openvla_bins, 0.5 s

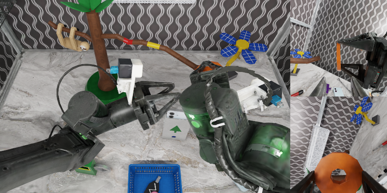R 139 -35 475, 15 -62 77, 33 76 56, 76. L 60 -11 484, 93 -37 -3, 19 54 -82, 40. Camera 714, 1 -57 -82

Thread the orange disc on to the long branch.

128 128 128 128 128 128 96 128 128 128 128 128 128 109
